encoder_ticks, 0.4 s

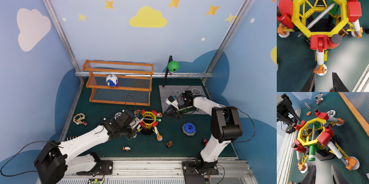R joints 6 101 65 -50 -61 -61, 294 -125 131, -6 87 -48, 91 -15 -39, 26. L joints -47 67 41 -30 4 2, 192 79 120, 34 -46 -82, -78 -62 3, 31. Camera -138 74 882, 64 -2 -77, 0 -100 2
2113,3201,2785,1477,1350,1350,26,1513,2806,2513,1712,2096,2072,31

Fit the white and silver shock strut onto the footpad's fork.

2128,3202,2770,1426,1310,1341,26,1511,2809,2516,1709,2095,2070,32
